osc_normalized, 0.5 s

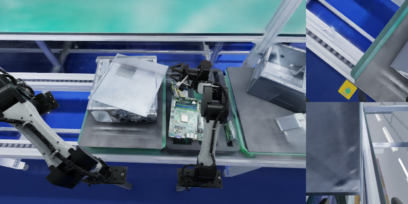R 530 -96 159, 19 98 0, 1 0 100, 62. L 190 433 308, 38 29 -88, 62 -79 1, 94. Camera -98 -25 858, 52 3 -85, 4 -100 -2

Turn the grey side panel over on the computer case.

[0.003, 0.191, 0.014, 0.001, -0.005, 0.041, 0.05, 0.000, 0.000, 0.000, 0.000, 0.000, 0.000, -1.00]
